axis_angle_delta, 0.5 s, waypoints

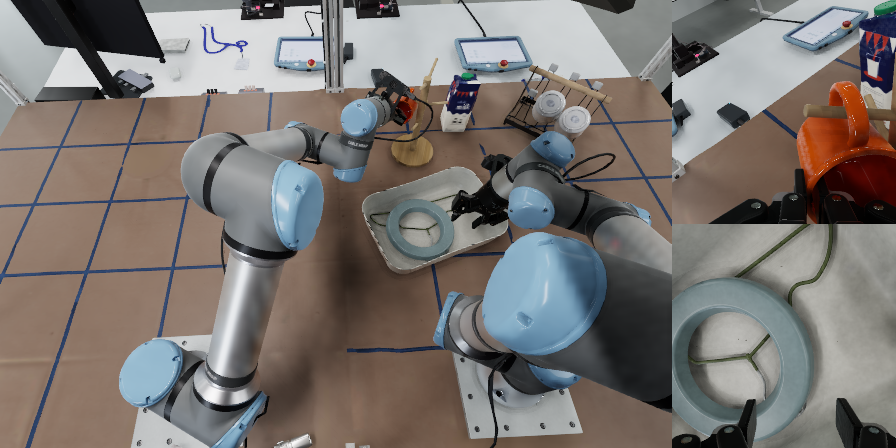R 364 -321 105, 6 28 -96, -27 -92 -28, 58. L 714 -161 191, 74 -40 -55, -60 -76 -25, 9. Camera -121 24 940, 51 0 -86, -4 -100 -2

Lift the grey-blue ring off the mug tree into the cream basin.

right rotation: -0.75 -0.30 -0.59 0.6; gripper: 5.9
left position: 0.1 0.0 -0.2; rotation: -0.62 0.76 -0.19 0.7; gripper: 0.0
